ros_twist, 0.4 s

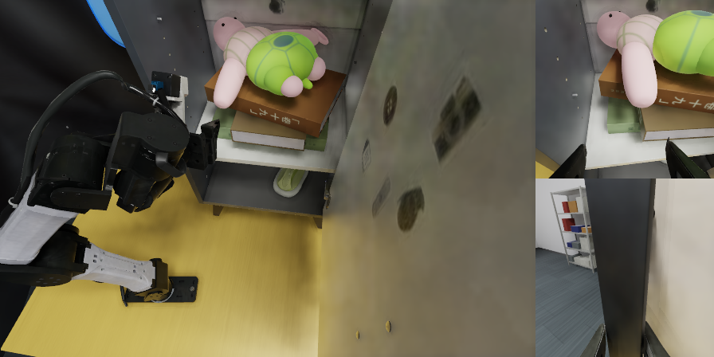R -149 -151 488, -44 90 0, 90 44 0, 28. L 189 127 478, 92 -24 -30, -24 -97 2, 65. Camera -165 -6 834, 55 2 -84, 0 -100 -2

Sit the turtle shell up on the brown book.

right_twist: {linear: {x: -0.005, y: 0.026, z: -0.002}, angular: {x: 0.00, y: -0.02, z: -0.07}}
right_gripper: {position: 0.000}
left_twist: {linear: {x: -0.044, y: 0.107, z: -0.055}, angular: {x: -0.13, y: 0.25, z: -0.10}}
left_gripper: {position: 0.066}
